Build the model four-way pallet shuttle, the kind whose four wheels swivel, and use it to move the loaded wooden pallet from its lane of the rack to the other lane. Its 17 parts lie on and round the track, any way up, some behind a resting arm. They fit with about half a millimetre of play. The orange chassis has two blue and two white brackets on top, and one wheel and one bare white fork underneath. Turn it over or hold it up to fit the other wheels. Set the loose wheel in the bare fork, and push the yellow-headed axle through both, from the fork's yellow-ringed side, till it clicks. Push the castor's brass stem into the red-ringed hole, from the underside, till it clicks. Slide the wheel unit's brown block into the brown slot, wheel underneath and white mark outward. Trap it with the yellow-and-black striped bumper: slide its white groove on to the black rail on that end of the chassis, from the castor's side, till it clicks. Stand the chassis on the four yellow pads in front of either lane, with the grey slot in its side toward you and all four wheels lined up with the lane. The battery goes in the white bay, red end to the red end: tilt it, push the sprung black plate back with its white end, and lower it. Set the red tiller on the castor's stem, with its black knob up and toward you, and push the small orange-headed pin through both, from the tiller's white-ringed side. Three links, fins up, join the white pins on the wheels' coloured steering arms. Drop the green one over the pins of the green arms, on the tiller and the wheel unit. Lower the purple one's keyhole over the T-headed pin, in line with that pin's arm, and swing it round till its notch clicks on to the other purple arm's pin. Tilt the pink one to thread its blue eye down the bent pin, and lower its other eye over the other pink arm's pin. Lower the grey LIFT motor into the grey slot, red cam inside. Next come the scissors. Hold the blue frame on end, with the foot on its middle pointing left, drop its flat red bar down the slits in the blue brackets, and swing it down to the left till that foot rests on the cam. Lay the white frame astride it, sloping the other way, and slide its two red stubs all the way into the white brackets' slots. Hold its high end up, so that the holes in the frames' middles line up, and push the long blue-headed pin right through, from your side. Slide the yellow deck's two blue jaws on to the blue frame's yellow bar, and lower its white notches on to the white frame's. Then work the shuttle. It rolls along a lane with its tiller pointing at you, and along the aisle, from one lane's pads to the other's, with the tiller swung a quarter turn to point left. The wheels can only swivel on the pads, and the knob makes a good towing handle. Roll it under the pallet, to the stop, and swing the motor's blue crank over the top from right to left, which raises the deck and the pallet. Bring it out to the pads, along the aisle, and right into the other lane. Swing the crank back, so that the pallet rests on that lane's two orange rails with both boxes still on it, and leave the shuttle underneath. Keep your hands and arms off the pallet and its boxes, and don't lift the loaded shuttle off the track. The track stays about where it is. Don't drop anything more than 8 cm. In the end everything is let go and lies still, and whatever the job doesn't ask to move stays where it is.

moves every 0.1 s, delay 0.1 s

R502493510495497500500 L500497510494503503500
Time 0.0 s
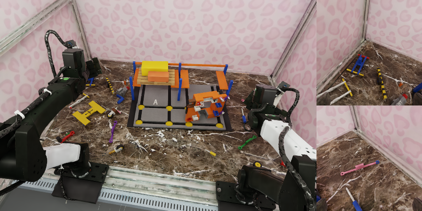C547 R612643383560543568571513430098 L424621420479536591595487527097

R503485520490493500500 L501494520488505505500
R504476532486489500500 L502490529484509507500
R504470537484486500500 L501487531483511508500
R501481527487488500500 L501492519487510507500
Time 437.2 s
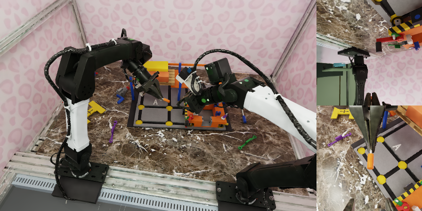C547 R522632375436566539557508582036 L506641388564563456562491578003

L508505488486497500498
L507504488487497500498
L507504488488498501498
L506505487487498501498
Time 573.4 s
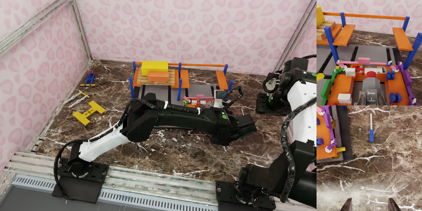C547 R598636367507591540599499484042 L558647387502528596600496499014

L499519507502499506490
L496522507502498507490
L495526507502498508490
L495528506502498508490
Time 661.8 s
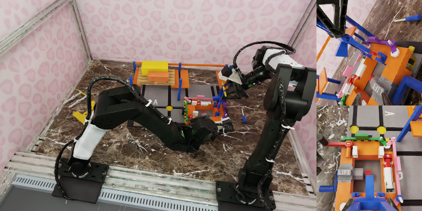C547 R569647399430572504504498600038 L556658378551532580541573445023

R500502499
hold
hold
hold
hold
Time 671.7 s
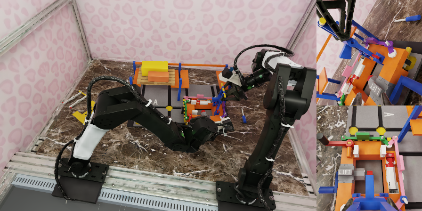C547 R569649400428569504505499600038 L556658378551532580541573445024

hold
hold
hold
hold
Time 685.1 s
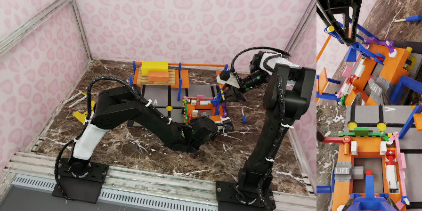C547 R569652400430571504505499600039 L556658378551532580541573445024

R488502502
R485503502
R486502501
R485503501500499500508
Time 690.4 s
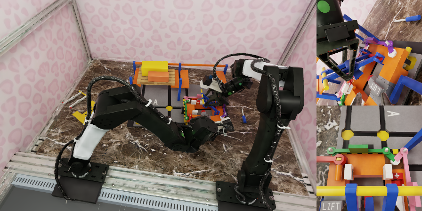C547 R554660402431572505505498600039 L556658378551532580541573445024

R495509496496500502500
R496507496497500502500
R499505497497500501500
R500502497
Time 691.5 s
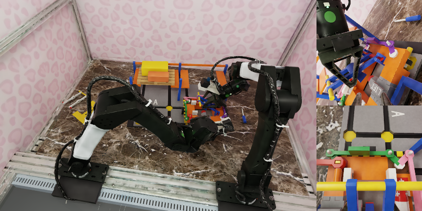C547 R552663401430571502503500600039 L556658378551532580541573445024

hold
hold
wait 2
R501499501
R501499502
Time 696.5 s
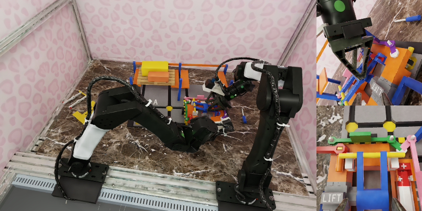C547 R557664400431572500505504600050 L556658378551532580541573445024

R498489502503500501500
R499494501
hold
hold
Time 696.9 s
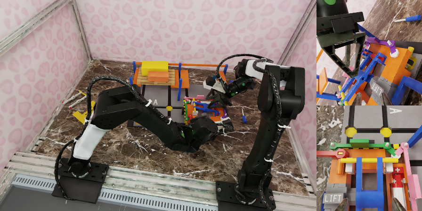C547 R557660400430572503505501600050 L556658378551532580541573445024

hold
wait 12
R508496498496506497484 L489494495500500500540
R516490496493513493484 L478488490500500500540
R520486494492516491491 L466482486500500500532
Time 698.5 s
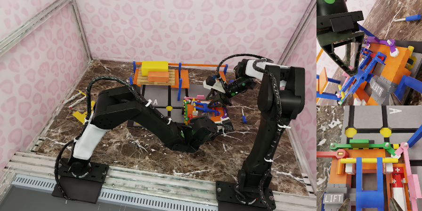C547 R557660400430572503507502600041 L555658377551532580540573445052

R523483492492518490500 L462476484500499499512
R522486491491517490500 L461477486500499498506
R521491489489517490500 L457485492500497501500
R521494488489517491500 L454491498499497503500
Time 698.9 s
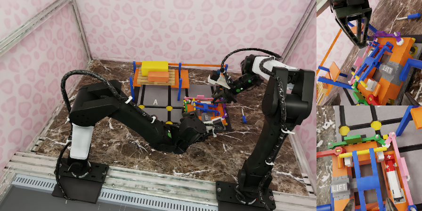C547 R563654400436576510522506597036 L544650372553531579540573444074

R521492488490517491500 L453494501499496505500
R521491488491517491500 L457495513499495507500
R520491488492517491500 L462497525499493510500
R520493488492517491500 L464500534498492513500
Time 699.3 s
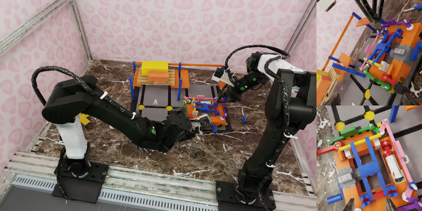C547 R568651398442581513537512592036 L532645372551532580540573445074

R517496489493514492500 L471505529498494513500
R517496488493514492500 L472506526497496514500
R518496487492515492500 L472504524496497514500
R519495486492517492500 L469501528495496515500
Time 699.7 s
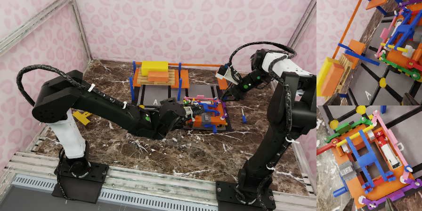C547 R572647396449584516550514586036 L522644383540538583539576447074

R516497488494514493500 L476499522496497512500
R516496489494514493500 L476497519496498511500
R517497488494515493500 L473497518495498512500
R520497487493517493500 L467496522494497513500
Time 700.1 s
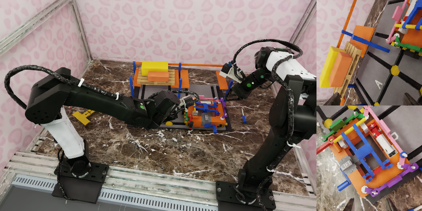C547 R575645394454587519561515578036 L514644391531544584534577446074

R517497489495514494500 L474495518495497510500
R517498489495514494500 L473496514494498510500
R517500489494515493500 L469498512493498511500
R519500488494517493500 L462496515492497512500
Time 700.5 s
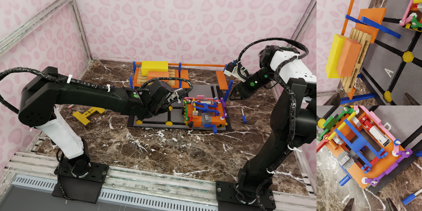C547 R579642392460589521571516568036 L505642397523551583531577445074

R516501490495513493500 L469495512494497510500
R517503491494514493500 L469496508493498510500
R518506493493515493500 L466498505491498510500
R521508494493517493500 L458497506490497511500
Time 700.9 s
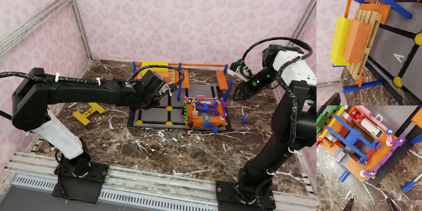C547 R582642390466591522580516558036 L494640402514557581528576442074

R518507495494514494500 L466496505492497508500
R518510497494514493500 L467497500492498508500
R519514500493514493500 L464499497490498509500
R522518501491516492500 L456497498489496509500
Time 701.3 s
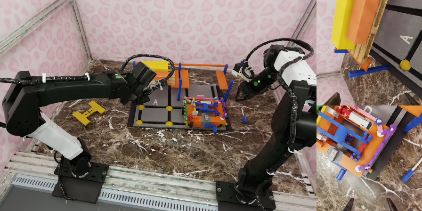C547 R585643389471594521587516547036 L483638404506563578527574438074

R519517502493512493500 L466496498491497507500
R520520505492513493500 L467497493491498507500
R522522507493514492500 L464499490489498508500
R524525510492516492500 L456498489488496508500
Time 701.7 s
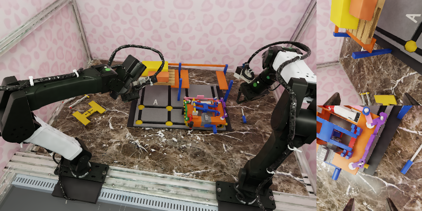C547 R588647389476596516592517535036 L472636404499568573526571435074

R522519509495512492500 L466497491490497506500
R522519509495513492500 L467498486489498506500
R524519510495513491500 L465500482487497506500
R525524511493515490500 L457498479486495506500
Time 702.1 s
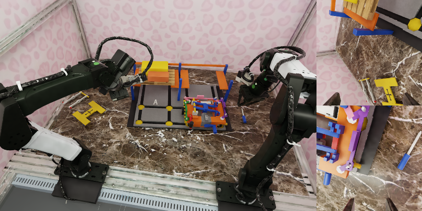C547 R592652390481598510596516523036 L460635402492573567528567431074

R522519510495512491500 L468498482489497505500
R525523510494515489500 L467501488485495505500
R529527511493518487500 L464505494481492505500
R531530511493519487500 L463510509479489504500
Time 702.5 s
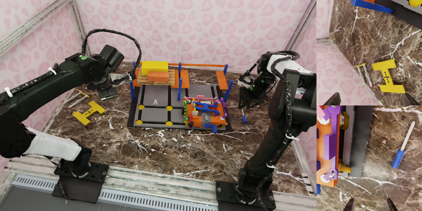C547 R596659391486599504599513510036 L449632399485579560532561427074

R530530510493518487500 L471517518478490502500
R526522508495515488500 L481520520480493501500
R523516507497512489500 L483522521482494499500
R521513507498510490500 L481521521483494497500
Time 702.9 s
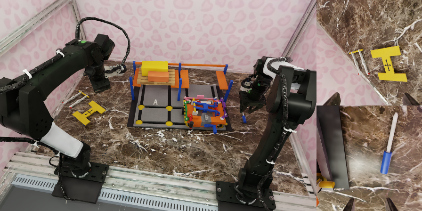C547 R601668393493600496600507494036 L439636407476587542542549424074

R520513506498509490500 L477521523484492496500
R517510505499506491500 L485517514487495497500
R514507504499504492500 L485519511488496496500
R512504503500503494500 L481520511487496495500
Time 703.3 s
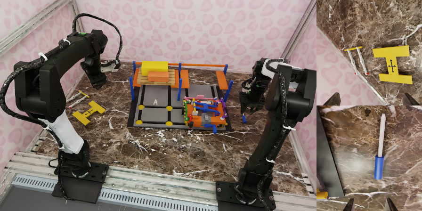C547 R603670393497600495599503488036 L431641416475592530551539424074

R511503503500502494500 L474524517486493494500
R510503503500501495500 L480521511488495496500
R510503503500501495500 L482523507488496495500
R509503502500501496500 L480523506489496494500
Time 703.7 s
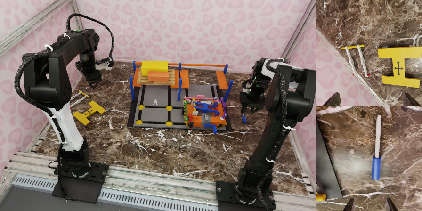C547 R604670394498600495599501486036 L423646422476595521559531426074

R507502502500501497500 L473526511488494493500
R504501501 L478523505489495495500
L479524503489495494500
L479524501489495493500
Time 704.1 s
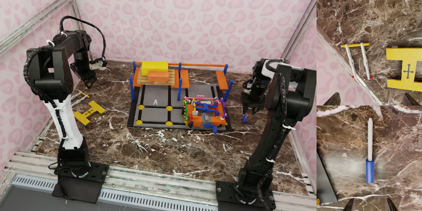C547 R606671394502600495599498485036 L415652427479597513566524429074

L473528505489494491500
L478525499490495493500
L479527496489496492500
L482525496490496492500
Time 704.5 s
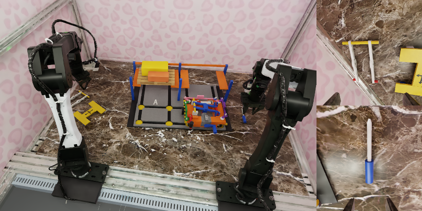C547 R606671394502600495599497485036 L406658430483598507573517434074

L481526498491496491500
L484523493491496493500
L488520491491497493500
L492516493493499494500
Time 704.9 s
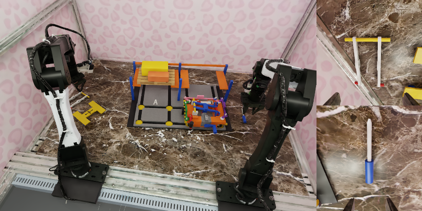C547 R606671394502600495599497485036 L399664431487599502577511438074

L493516493493499493500
L493517491492499494500
L495516491493499494500
L497514491493499494500
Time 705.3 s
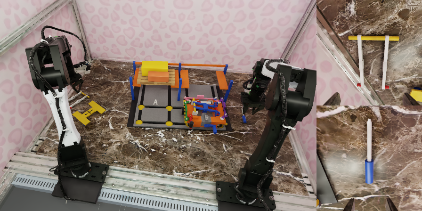C547 R606671394502600495599497485036 L395666432489599501579509440074

L498514490493499494500
L496514491493499494500
L496515490492499494500
L498513490493500495500
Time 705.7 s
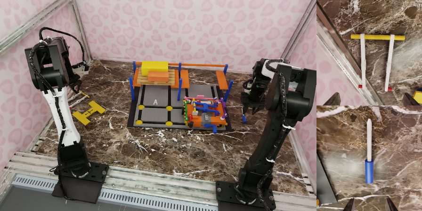C547 R606671394502600495599497485036 L393668432491600500580507441074

L501511489493500495500
L504510489493501495500
L504509489493501495500
L504509489493501496500
L504509489493501496500
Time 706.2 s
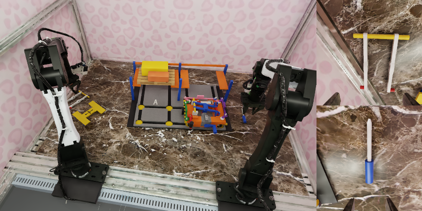C547 R606671394502600495599497485036 L392669432492600500581506441074

L503509489494500496500
L502505492496500497500
L501501496
L501500498
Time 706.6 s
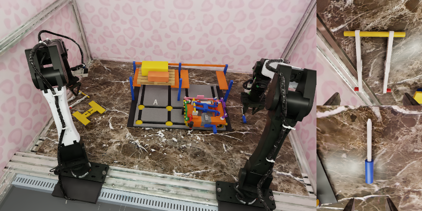C547 R606671394502600495599497485036 L393671430495600495581501441074

hold
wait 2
R500511500
R501519500
R501521500
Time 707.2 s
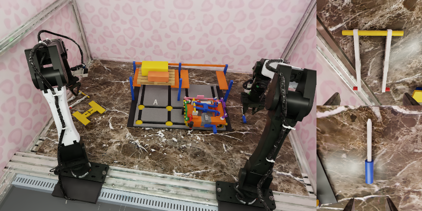C547 R606672394502600495599497485036 L393671430496600495581500441074

R501523501
R502521503
R502519503
R502515503
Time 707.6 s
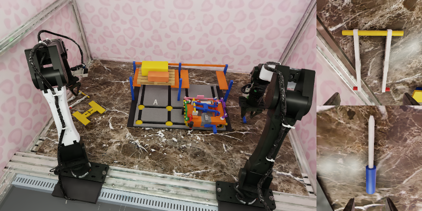C547 R605678393502600494599498486036 L393671430496600495581500441074

R502513502
R502513502
R502514501
R502512501
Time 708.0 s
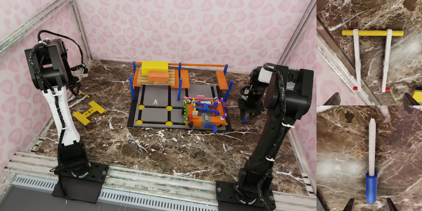C547 R606681394502600495599498486036 L393671430496600495581500441074

R502512500
R502512500
R502510500
R502508500
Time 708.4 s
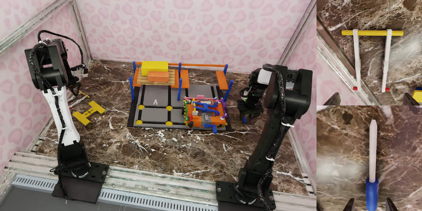C547 R606683394502600495599498486036 L393671430496600495581500441074

R502506501
R502505500
R502505500
R501504499
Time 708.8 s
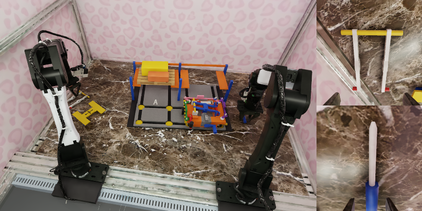C547 R606684394502600495599497485036 L393671430496600494581500441074

R501503499
hold
hold
hold
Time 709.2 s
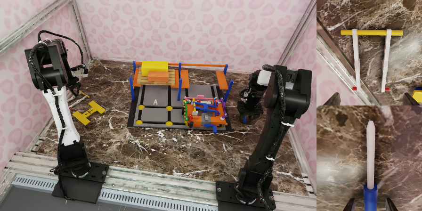C547 R606685394502600495599498485036 L393671430496600494581500441074

R500500500500499500464
R499500500500499500464
R499500500500499500486
R499500500500499500488
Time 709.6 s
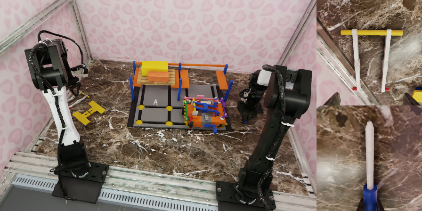C547 R606685394502600495599498485013 L393671430496600494581500441074

R500500500500499500488
R500500500500500500488
hold
hold
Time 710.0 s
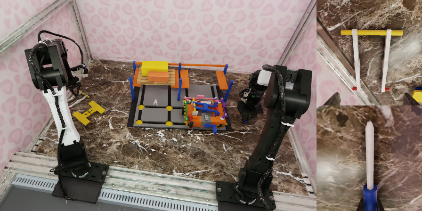C547 R606685394502600495599498486013 L393671430496600494581500441074

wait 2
R500489500 L508490498502498500500
R500477500 L515481496505496500500
R500465498502500500490 L524465490509493500500
R500454497505500500490 L531448489514490500500
R500446495509500499490 L535439486518487499500
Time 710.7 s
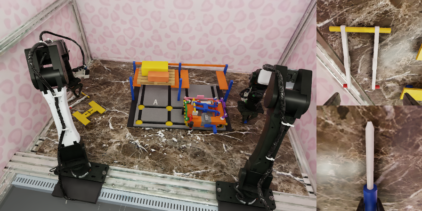C547 R606683392501600493599498486013 L397668426496600495582500443074

R500443494512501499490 L537441482519485498500
R493452494510500500490 L534453478516485496500
R486465492507500501490 L530463479514485495500
R482475493504499501490 L526470482513486495500
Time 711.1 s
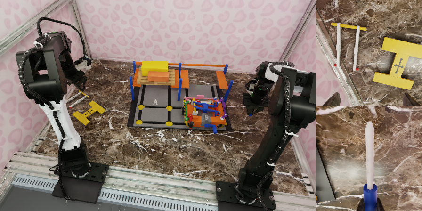C547 R606668392503600504599497485013 L409651418496599510588508453074

R477481495503500502490 L525473481513487494500
R472482500503500502490 L526474479514487494500
R471483502503501502490 L525474479514488493500
R469483502503501502490 L525476478515488492500
